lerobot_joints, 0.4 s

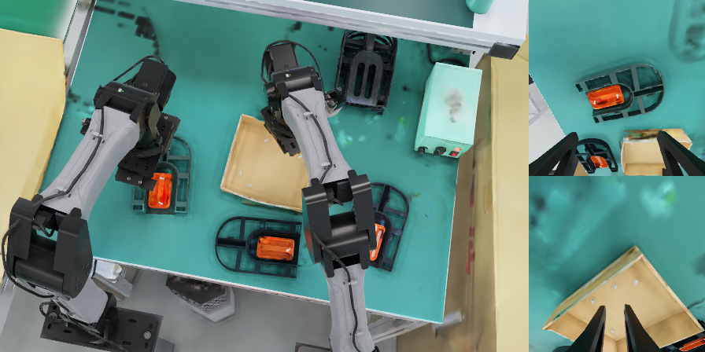R joints 25 130 111 -69 1 70, 405 -43 51, 1 1 -100, -72 -70 -1, 23. L joints -9 97 77 -71 1 -91, 298 187 115, -2 0 -100, 99 -13 -2, 91. Camera -41 -86 1262, 29 6 -96, 19 -98 0
{"right_j1.pos": 24.6, "right_j2.pos": 130.5, "right_j3.pos": 111.0, "right_j4.pos": -69.2, "right_j5.pos": 0.6, "right_j6.pos": 70.1, "right_grip.pos": 25, "left_j1.pos": -8.5, "left_j2.pos": 96.6, "left_j3.pos": 77.2, "left_j4.pos": -70.6, "left_j5.pos": 0.9, "left_j6.pos": -91.2, "left_grip.pos": 99}

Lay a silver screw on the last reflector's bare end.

{"right_j1.pos": 24.4, "right_j2.pos": 132.0, "right_j3.pos": 111.5, "right_j4.pos": -69.1, "right_j5.pos": 0.3, "right_j6.pos": 69.2, "right_grip.pos": 25, "left_j1.pos": -8.5, "left_j2.pos": 96.6, "left_j3.pos": 77.2, "left_j4.pos": -70.6, "left_j5.pos": 0.9, "left_j6.pos": -91.2, "left_grip.pos": 100}
